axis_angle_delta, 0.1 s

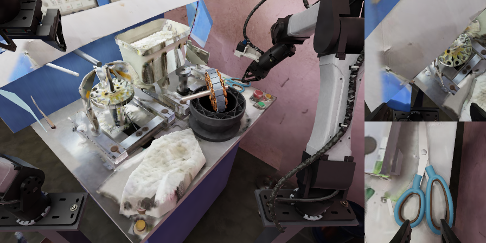R 483 -276 46, 30 46 -84, 84 -54 1, 36. L 192 256 315, 46 2 -89, 1 -100 -2, 93. Camera -204 -16 506, 70 -2 -71, -2 -100 1

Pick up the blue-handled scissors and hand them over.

right position: 0.0 0.4 -0.2; rotation: 0.92 0.19 0.33 1.1; gripper: 3.6
